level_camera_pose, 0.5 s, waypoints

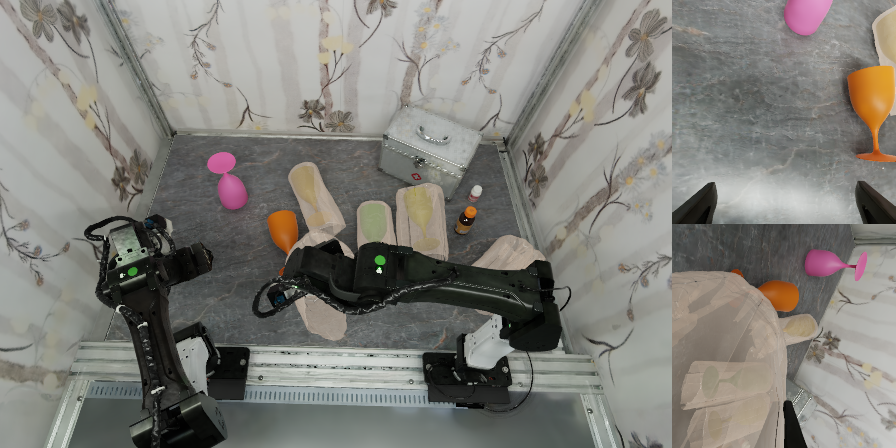R -24 665 336, -30 69 66, -38 -72 58, 3. L -316 779 378, 13 81 57, 93 -30 23, 94. Camera 951, 1 85 53, 100 -1 0
R494666334470569566462428558003 L421695345513581557593470523094

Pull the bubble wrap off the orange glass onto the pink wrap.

R494665334469568567464427558000 L421695345512581558593470521094
